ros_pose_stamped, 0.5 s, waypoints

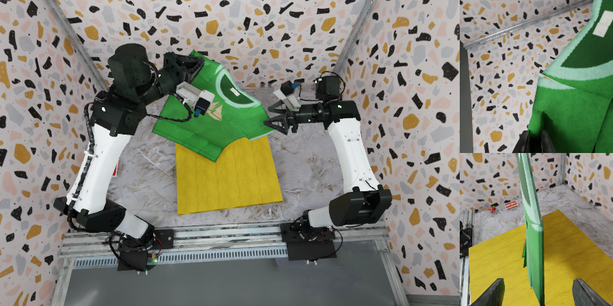R 302 -150 343, 29 87 -39, 92 -36 -14, 63. L 330 54 536, 67 -73 -12, 14 28 -95, 11. Camera -172 8 960, 49 -3 -87, -6 -100 1
right_pose: {position: {x: 0.3019, y: -0.1499, z: 0.3435}, orientation: {x: -0.710, y: -0.439, z: -0.421, w: 0.356}}
right_gripper: {position: 0.0625}
left_pose: {position: {x: 0.3304, y: 0.0544, z: 0.5360}, orientation: {x: -0.164, y: 0.730, z: -0.576, w: 0.329}}
left_gripper: {position: 0.0115}

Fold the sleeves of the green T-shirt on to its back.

right_pose: {position: {x: 0.3070, y: -0.1342, z: 0.3377}, orientation: {x: -0.705, y: -0.445, z: -0.418, w: 0.360}}
right_gripper: {position: 0.0223}
left_pose: {position: {x: 0.3303, y: 0.0544, z: 0.5362}, orientation: {x: -0.165, y: 0.730, z: -0.577, w: 0.327}}
left_gripper: {position: 0.0000}
